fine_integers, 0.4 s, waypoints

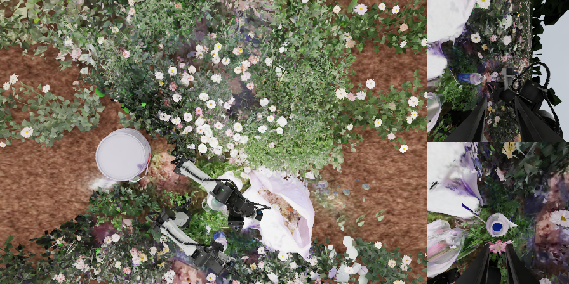R 194 -289 275, 36 -16 -92, -41 -91 -1, 25. L 272 -144 426, 12 -88 -46, -16 -47 86, 45. Camera 126 266 2015, 2 -2 -100, 100 0 2
19439,-28920,27468,29368,-6391,5965,2461,27158,-14414,42593,20543,-940,2295,4452

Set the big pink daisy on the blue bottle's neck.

19002,-28613,27399,29461,-6501,5596,2240,27157,-14414,42594,20543,-942,2296,4536
